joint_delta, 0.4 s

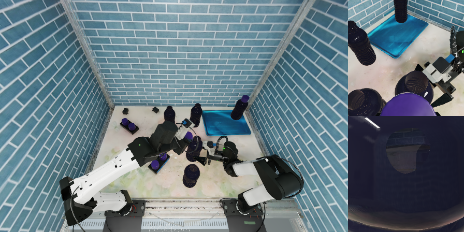R joints 19 88 18 58 -54 -11, 257 -72 131, 28 95 -13, 96 -28 0, 74. L joints -54 71 74 -34 -2 -1, 233 -2 317, 53 -68 -51, -78 -62 1, 45. Camera -115 70 882, 65 -2 -76, -1 -100 2

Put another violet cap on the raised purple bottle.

R500500500500500500461 L499508502516487501455
